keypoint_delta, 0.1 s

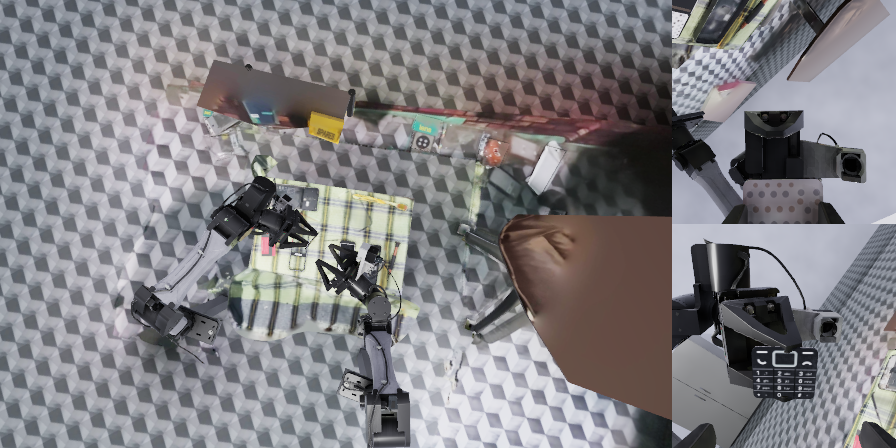R -23 1093 -22, -73 -6 69, 37 81 46, 80. L -72 1087 25, 85 40 -35, 53 -59 61, 39. Camera 1331, 0 100 5, 100 0 0

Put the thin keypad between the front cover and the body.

R487495514499497500501506502 L500500500498503497502497503
